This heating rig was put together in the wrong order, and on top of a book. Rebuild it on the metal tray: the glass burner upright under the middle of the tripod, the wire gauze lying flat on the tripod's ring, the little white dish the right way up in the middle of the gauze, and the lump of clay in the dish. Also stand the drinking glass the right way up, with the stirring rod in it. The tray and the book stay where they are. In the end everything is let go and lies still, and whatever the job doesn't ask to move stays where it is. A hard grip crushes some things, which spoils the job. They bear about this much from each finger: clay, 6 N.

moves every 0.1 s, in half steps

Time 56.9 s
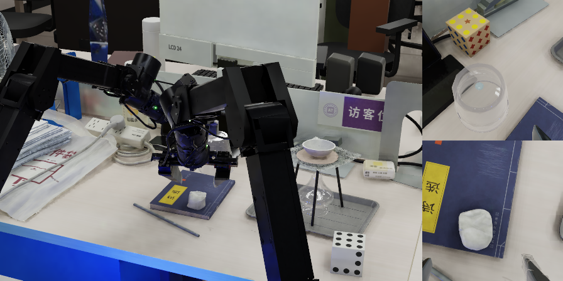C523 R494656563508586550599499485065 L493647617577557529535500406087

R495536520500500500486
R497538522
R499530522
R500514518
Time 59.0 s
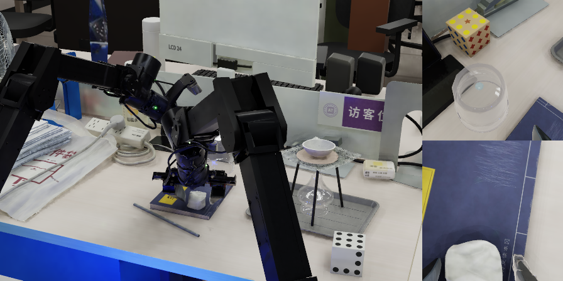C523 R493668569509586550599499485057 L493647617577557529535500406087

hold
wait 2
R500500500502500500477
R500500500502500500477
R500500500500500500487
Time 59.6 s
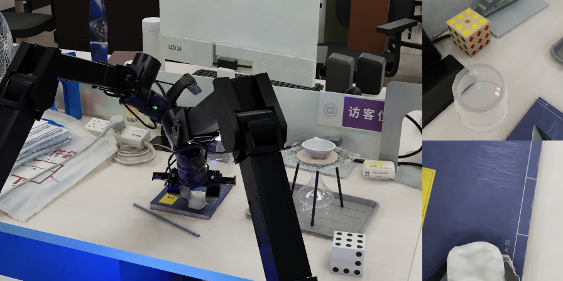C523 R493669569508586550599499485036 L493647617577557529535500406087

hold
hold
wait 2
R502482498
R504466499
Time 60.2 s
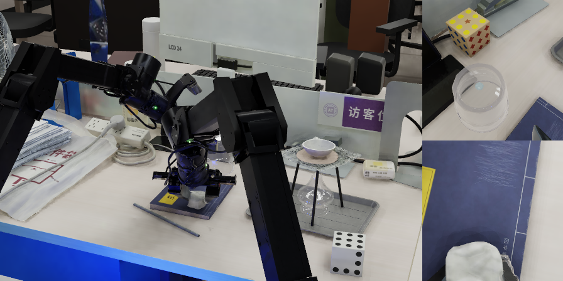C523 R494667569509586550599499485034 L493647617577557529535500406087

R516438500
R528420500
R547408498
R559406496
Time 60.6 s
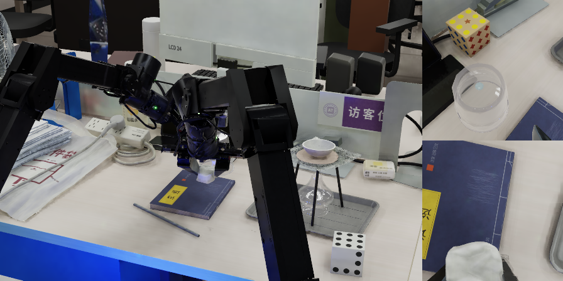C523 R500651570508586551599500484034 L493647617577557529535500406087

R572414494
R580422493
R588432492498496498500
R594438491
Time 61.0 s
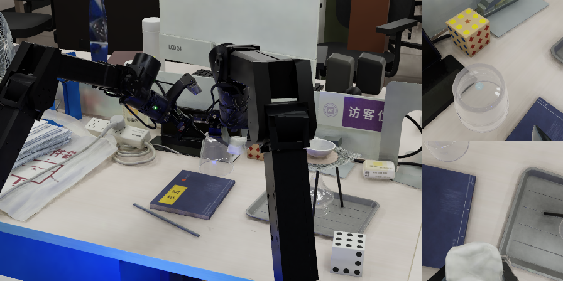C523 R516636570509585551599500484034 L493647617577557529535500406087

R596440493
R596440495
R584452493
R572466494
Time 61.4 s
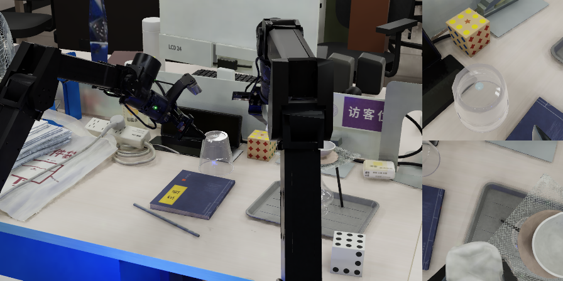C523 R535624569509585552599499484034 L493647617577557529535500406087

R561474494496494499500
R563492497
R569512495
R557520498
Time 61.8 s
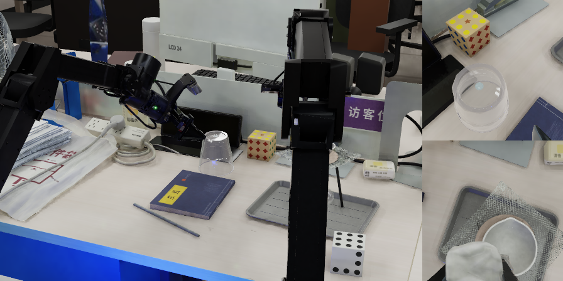C523 R549621568509585551599498485034 L493647617577557529535500406087

R540534501
R525544506
R522540505
R517522506
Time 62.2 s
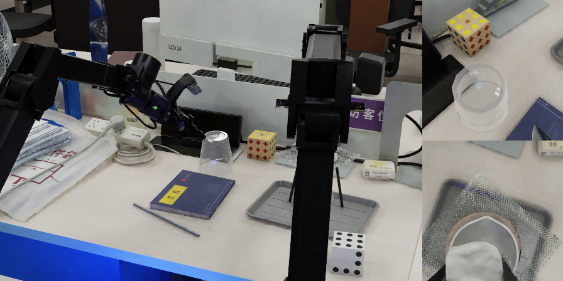C523 R554629567509587549599498485034 L493647617577557529535500406087

R507516507
R501516506
R497518506
R499514506
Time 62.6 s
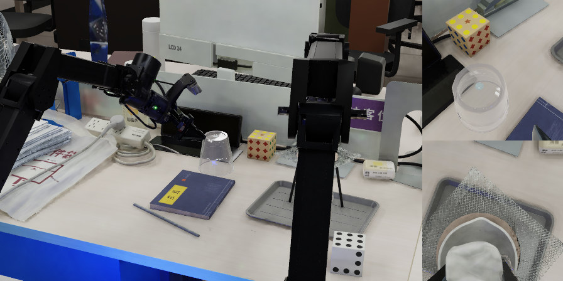C523 R555632567508587549599498486034 L493647617577557529535500406087

R499512506
R499510504
R499510504
R499510504
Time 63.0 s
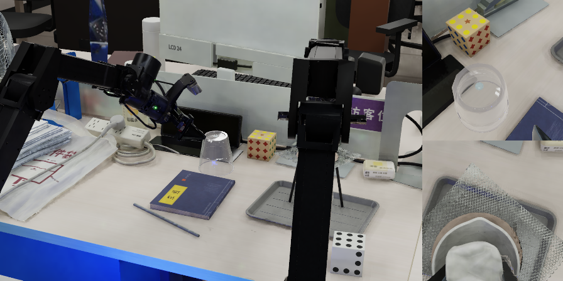C523 R555635567508587549599498486034 L493647617577557529535500406087

R499506504
R499502504
R499498504
R497498504
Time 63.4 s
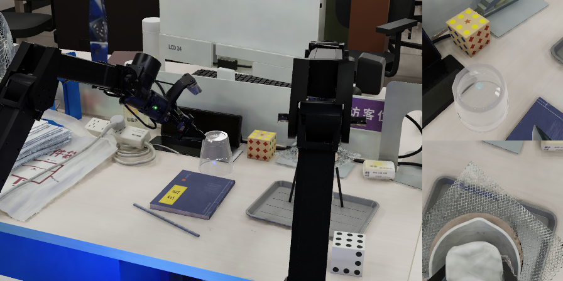C523 R555636567508586550599498486034 L493647617577557529535500406087

R497498504
R497498504
hold
hold
hold
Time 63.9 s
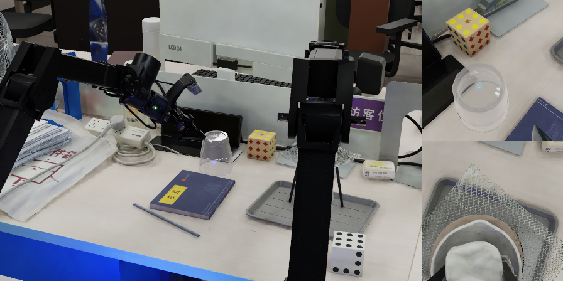C523 R555636568508586550599499486034 L493647617577557529535500406087

hold
R500500500500500500509
R500500500500500500509
R500500500500500500505
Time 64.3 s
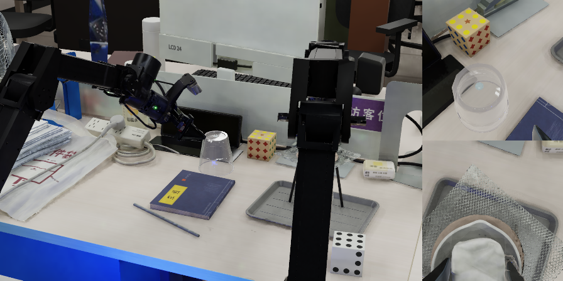C523 R555636568508586550599499486042 L493647617577557529535500406087

hold
hold
hold
R500492498 L511508506
R499482496 L523516511
